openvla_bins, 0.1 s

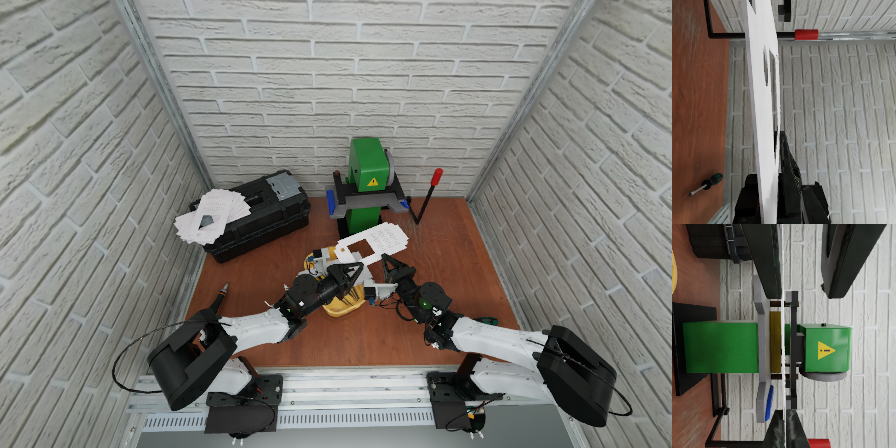R 142 98 784, -44 -71 55, 2 -62 -78, 2. L 64 121 755, 81 -45 37, 2 -61 -79, 15. Camera 900, 3 -62 -79

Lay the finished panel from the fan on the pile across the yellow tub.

128 128 128 128 128 128 1 128 128 128 128 128 128 44
